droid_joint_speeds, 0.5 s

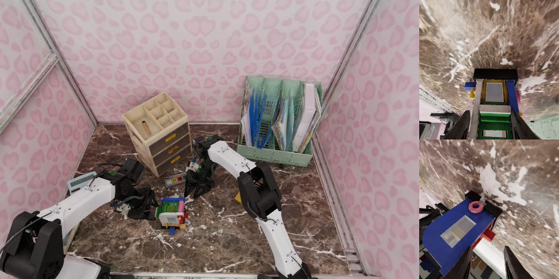R joints 35 135 115 -78 -41 14, 295 28 90, -46 48 -75, 13 -80 -59, 42. L joints -17 84 53 -52 24 -108, 226 161 93, -3 -41 -91, 100 -3 -2, 50. Camera -103 -57 912, 63 2 -77, 1 -100 -1

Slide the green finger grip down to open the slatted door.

[0.00, 0.00, 0.00, 0.00, 0.00, 0.00, 0.56, -0.04, 0.02, -0.04, 0.09, -0.01, -0.03, 0.48]
